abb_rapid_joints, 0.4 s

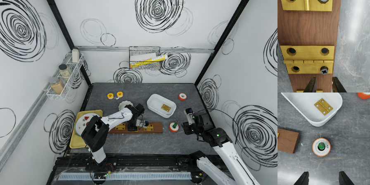R joints 18 42 50 -61 3 4, 199 -249 195, 59 13 -80, 22 -97 0, 45. L joints -42 99 69 -61 1 46, 223 102 66, -1 0 -100, -100 -4 1, 24. Camera -122 74 900, 64 -2 -77, 0 -100 2
T_ROB_R: MoveAbsJ [18.1,41.5,49.6,-60.7,3.5,4.1], vmax, fine, tool0;
T_ROB_R: g_MoveTo 44.8;
T_ROB_L: MoveAbsJ [-41.9,99.3,69.1,-60.7,0.5,46.4], vmax, fine, tool0;
T_ROB_L: g_MoveTo 23.9;

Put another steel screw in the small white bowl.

T_ROB_R: g_MoveTo 45.3;
T_ROB_L: MoveAbsJ [-41.8,99.5,67.6,-59.5,0.0,47.2], vmax, fine, tool0;
T_ROB_L: g_MoveTo 24.2;
